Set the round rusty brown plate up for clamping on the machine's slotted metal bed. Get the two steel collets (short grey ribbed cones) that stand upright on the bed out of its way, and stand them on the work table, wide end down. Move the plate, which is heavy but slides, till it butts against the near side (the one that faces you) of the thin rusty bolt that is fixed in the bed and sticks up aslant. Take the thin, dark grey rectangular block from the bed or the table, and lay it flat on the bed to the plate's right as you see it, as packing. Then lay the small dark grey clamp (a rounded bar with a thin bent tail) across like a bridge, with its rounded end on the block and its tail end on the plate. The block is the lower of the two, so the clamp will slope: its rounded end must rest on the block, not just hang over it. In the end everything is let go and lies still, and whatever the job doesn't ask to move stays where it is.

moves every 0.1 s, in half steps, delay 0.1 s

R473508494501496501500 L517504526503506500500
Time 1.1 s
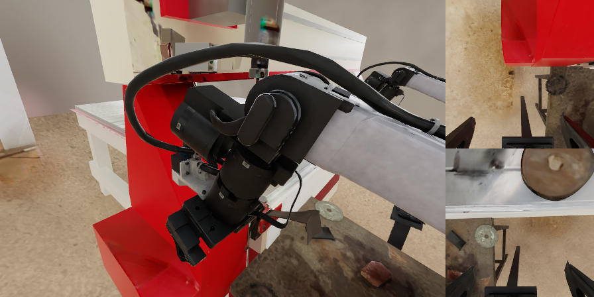C521 R650566489464588532570503571092 L488567319466589532569500572092

R446514485503490503500 L532506551506510503500
R446514485502490504500 L532508551506510503500
R443514485503494506500 L536504550506506503500
R436514487503494506500 L540502554509506505500
R424518482503492506500 L546502565512508505500
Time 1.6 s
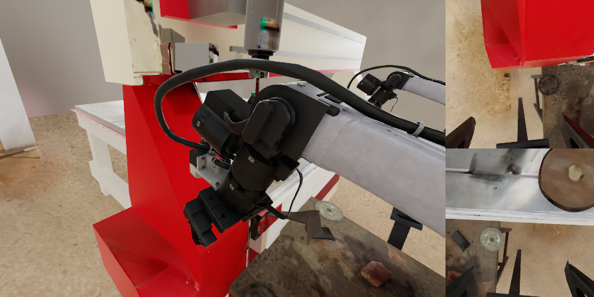C521 R638569485458586529562504578092 L495569332470587538578499563092

R452514490 L531500537507502504500
R452518490501498501500 L531500537506502503500
R439516490504494504500 L533502547507504504500
R423520483504490504500 L542506564510508504500
R450518489 L527506541506502503500
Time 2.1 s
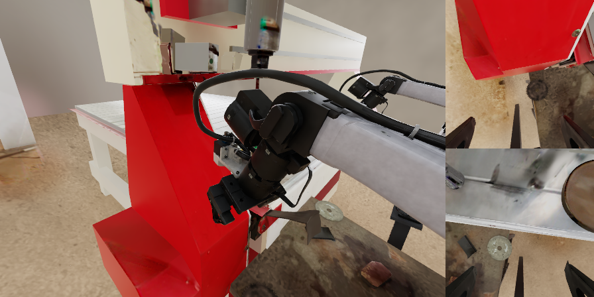C521 R624572482453584528555504583092 L503570344472585546583498555092

R452518490501496501500 L527508541504502501500
R439516490504496504500 L530510553506504503500
R423522483504490504500 L538516568506508503500
R449520488 L524516544
R450520489501496501500 L524516544501502501500
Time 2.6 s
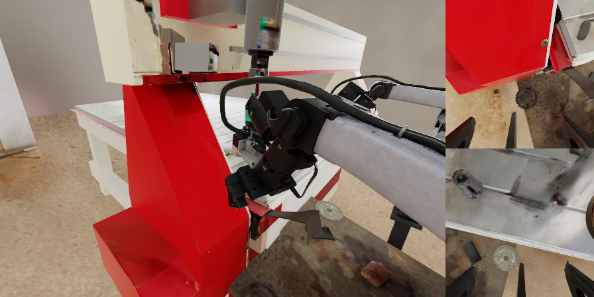C521 R612576478449583525549503587092 L511571356475582551588497548092

R437516488504494504500 L529512554506504503500
R421522482504490504500 L541514568507510504500
R447520486501494501500 L527516544
R447516489503494503500 L526516546501504501500
R437510488504494507500 L528514556504506501500
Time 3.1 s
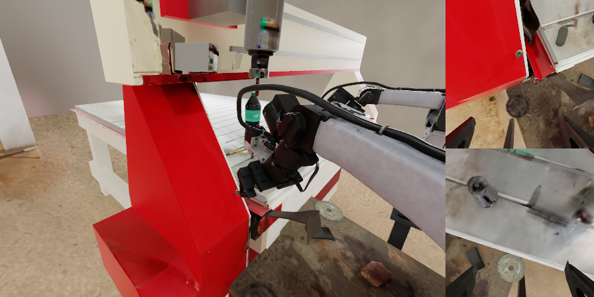C521 R600579476446581523543503590092 L517572366477579556591496541092

R421516482504490507500 L538514571506510503500
R443512488503494503500 L526508549506506503500
R442504489504494504500 L524504550507506504500
R429494488507492510500 L526500560510506504500
R410492482509488514500 L537508575507510504500
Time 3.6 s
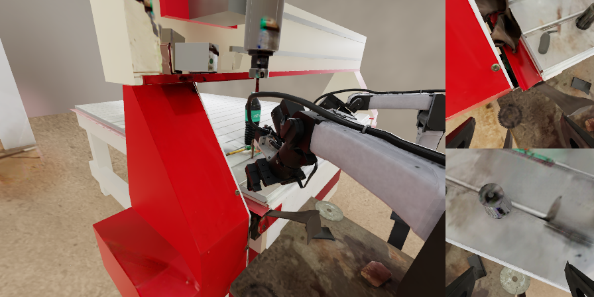C521 R588585472443580520536502593092 L524575379481577561594496533092

R436492487507490510500 L526506554506506503500
R447490492506492508500 L523498554509506503500
R447484495507492510500 L525492564512508505500
R436484490508490512500 L534498581512512505500
R452486490506492508500 L523502557507510504500
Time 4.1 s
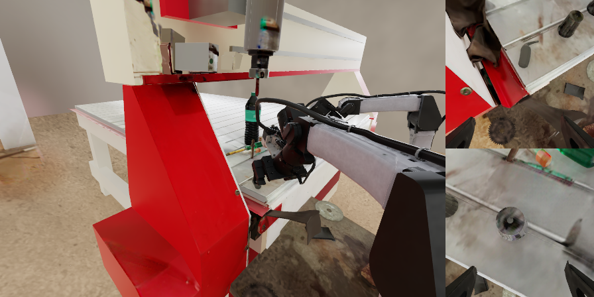C521 R578588470440578518531502595092 L531579392486575565597496526092

R470484494504494507500 L522502556507510504500
R480476498504496507500 L525494567512512505500
R481474496504496507500 L537498584513516507500
R482474499504498507500 L529504557507514504500
R483476498504498507500 L528506558506514505500
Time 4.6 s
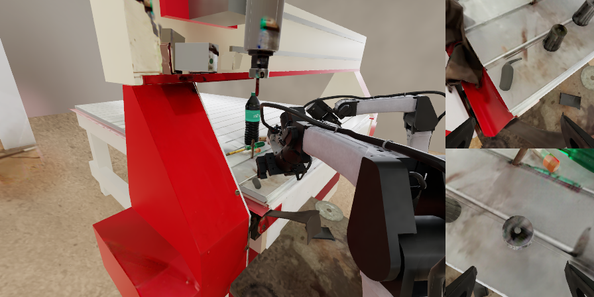C521 R575588469439577517529502596092 L536583404488572568598497519092

R489484498504498504500 L528500570510516504500
R493492499 L534502586513520504500
R494496503 L530508558506516503500
R497498503 L530508558506516503500
L531500564509516503500
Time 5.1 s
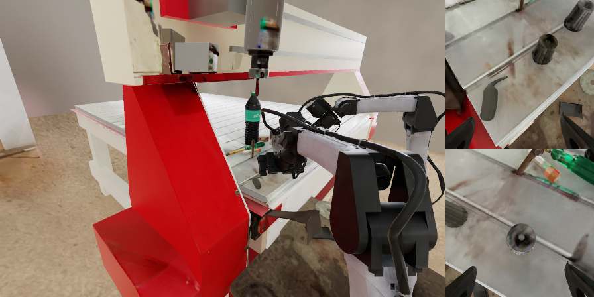C521 R574586469438576518528501596092 L539586416491570571599499513092

L531500567511518502500
L530506558509516503500
L526504543506514503500
L524496539507512501500
L522492535507512501500
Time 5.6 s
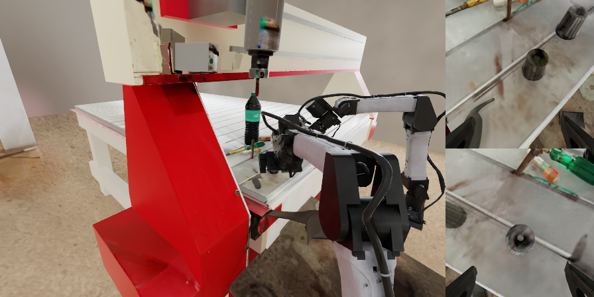C521 R574586469438576518529500596092 L542589426495568574600500507092

L521494533507510501500
L521496530506510500500
L521498528506510500500
L521498528506510500500
L521496528506510500500
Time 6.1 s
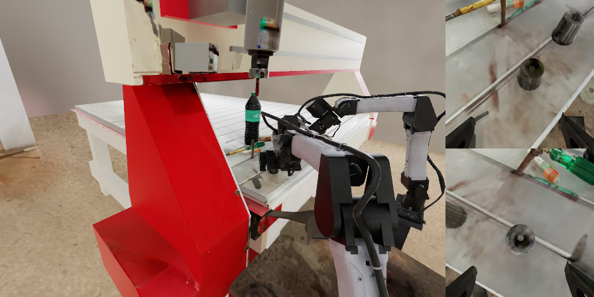C521 R574586469438576518529500596092 L543589430497566575600500504092

L521496525506510500500
L518494519506508500500
L517494514506506500500
L516492512506506500500
L515492511503506500500
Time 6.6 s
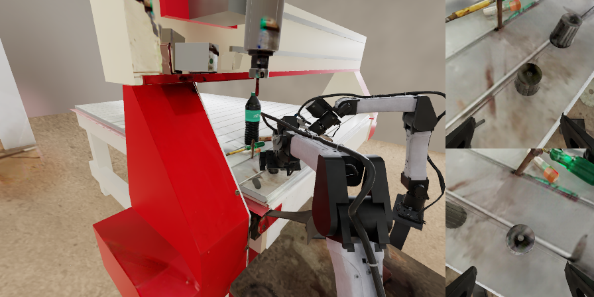C521 R574586469438576518529500596092 L543590432498565576600500502092

L513494509503506500500
L513494509503506500500
L513498507
L510498504
L506498503
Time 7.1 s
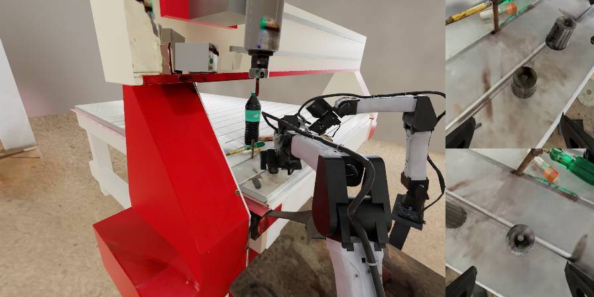C521 R574586469438576518529500596092 L545589433500565576600500500092

hold
hold
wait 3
R485520505499500501493
R472534510499500501493
R473548508498500496491
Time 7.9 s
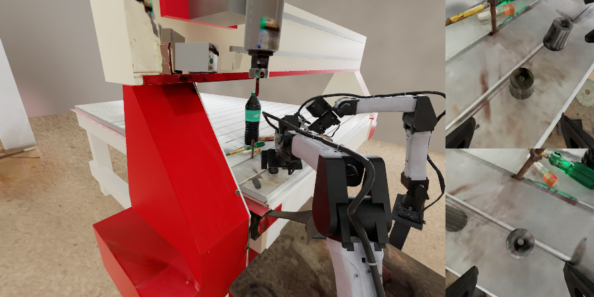C521 R571586470435573519529500596086 L545589433500565576600500500092

R480556506497500492486
R482544505498500496488
R485534505499500499495
R489532503
R494534503497500494500
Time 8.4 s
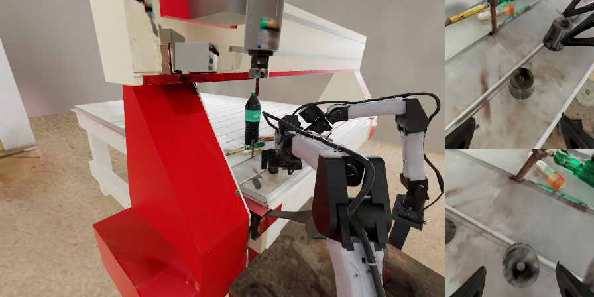C521 R566592471435574519529500596072 L545589433500565576600500500092

R496534502497500494500
R494532503
R494528503
R494530503
R497528503497500494500
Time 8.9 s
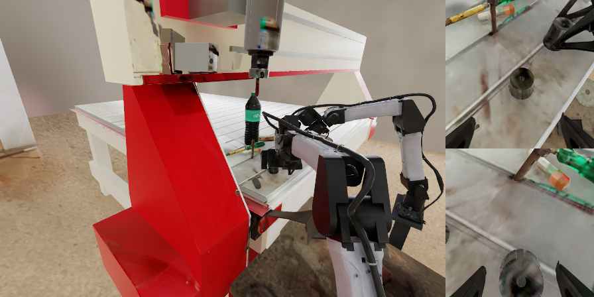C521 R564595472436574519529500596072 L545589433500565576600500500092

R500522500
R501514501498500496493
R501510501499500499493
R501510501499500499486
R503510500497500497486
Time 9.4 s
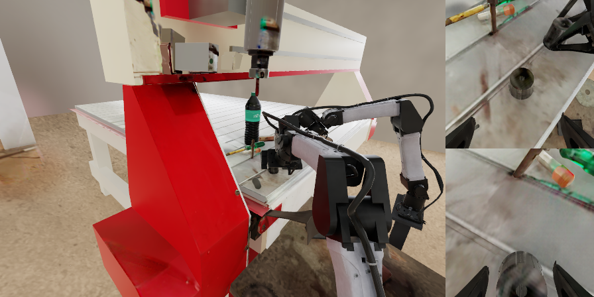C521 R564597472436575519529500596061 L545589433500565576600500500092

R503510500497500497486
R503510500497500497486
R503508500499500499486
R503506500499500499486
R504508501500500497493
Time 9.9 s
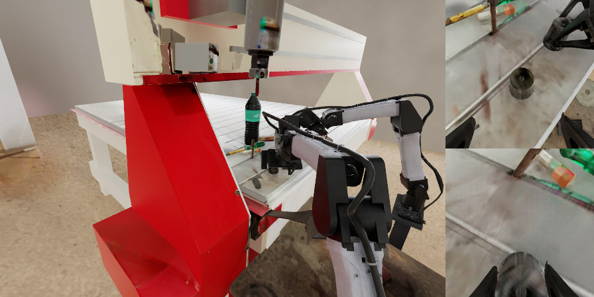C521 R564597472437575519529500596048 L545589433500565576600500500092

R504506501500500497493
R503506500499500499493
R503506500
R503506500
R503506497
R503506497
R503506497
R501506499
R503506497
R501506499
R501506499
R503506497
R503506497
R503506497
R501506499
R506476497
R510446495
R508432497
R507412487504498507490
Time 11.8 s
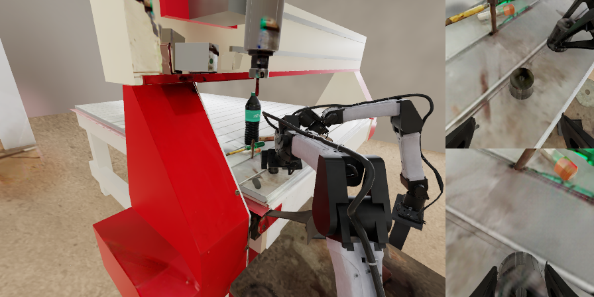C521 R567597471442580516528501596048 L545589433500565576600500500092

R503388479509498514490
R505372474511498518490
R508382453514498524490
R516394439514498526490
R529410428514500526490
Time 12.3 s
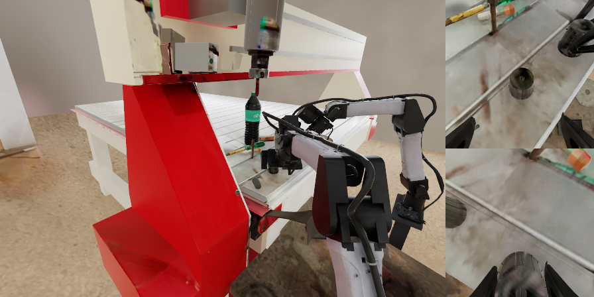C521 R570592462443581513523501597048 L545589433500565576600500500092

R522428452512502522490
R524444457511504518490
R525452452511506518490
R532452437512504519490
R521440454511506521490
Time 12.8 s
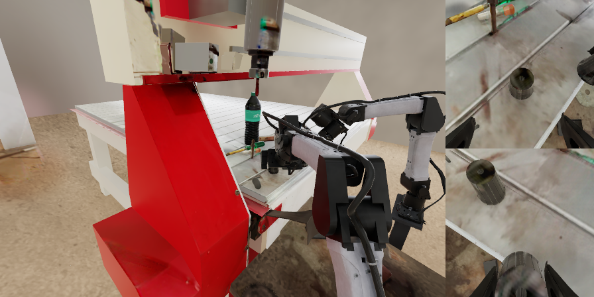C521 R577593447441580512518499598048 L545589433500565576600500500092

R520444461511508521490
R520456461509508522490
R526468445511506521490
R517460461509506519490
R514462464508508521490
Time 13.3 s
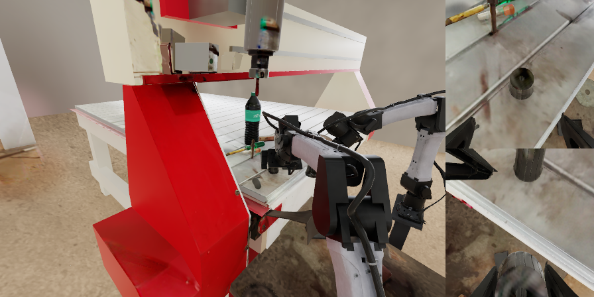C521 R582597434440579512514496599048 L545589433500565576600500500092

R511468464508508524490
R519480450509506522490
R512470467508508521490
R509476473508508521490
R503480473505508524490
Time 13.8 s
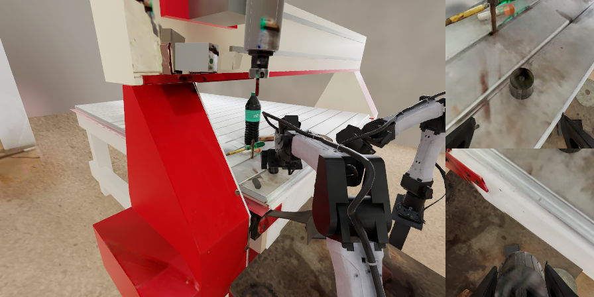C521 R586604424438578512512493599048 L545589433500565576600500500092

R510494460506506522490
R506482473505508521490
R502486477505508521490 L499508513501500501493
R495494476505508521490 L501514525503500500493
R499512469506506520490 L503524532503500500495
